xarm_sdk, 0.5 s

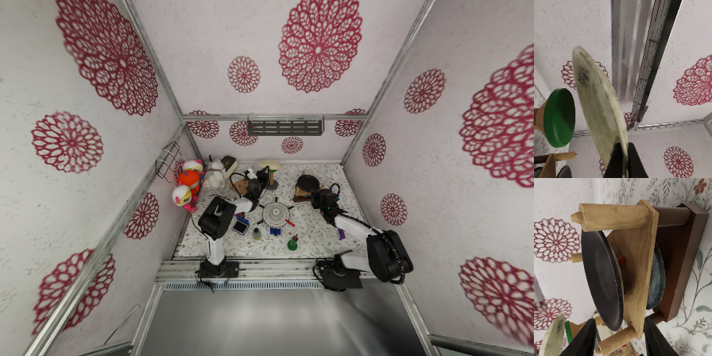R 373 -224 136, 86 11 -50, -49 -8 -87, 41. L 481 50 251, 92 -37 14, -13 6 99, 4. Camera -129 58 897, 64 0 -77, -1 -100 -1
right.set_servo_cartesian([373.2, -223.5, 136.0, -120.1, -0.9, -82.3])
right.set_gripper_position(374)
left.set_servo_cartesian([481.4, 49.9, 250.9, 81.9, 0.2, 67.9])
left.set_gripper_position(41)

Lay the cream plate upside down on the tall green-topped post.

right.set_servo_cartesian([373.2, -223.5, 136.1, -120.0, -0.9, -82.3])
right.set_gripper_position(385)
left.set_servo_cartesian([479.5, 45.0, 229.2, 81.7, -0.1, 67.4])
left.set_gripper_position(0)
